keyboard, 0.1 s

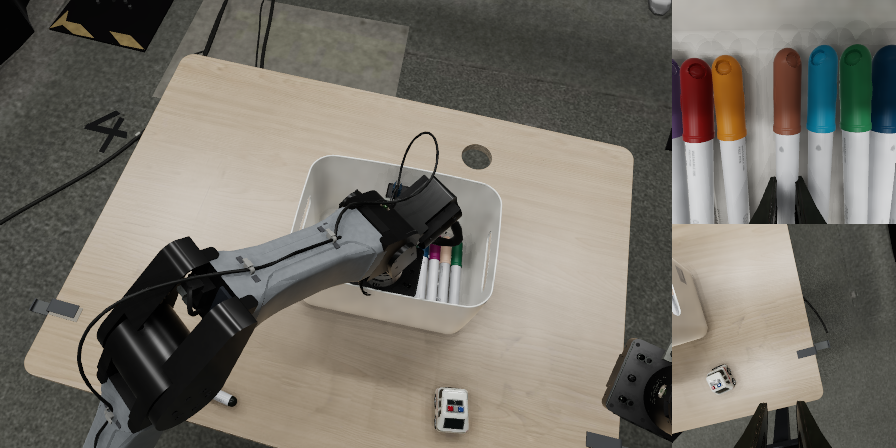R 296 573 119, 17 93 33, 89 -1 -46, 22. L 62 784 320, 5 97 23, 97 1 -23, 13. Camera 807, 0 89 46, 100 0 0

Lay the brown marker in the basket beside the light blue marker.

R> x1 L> x13
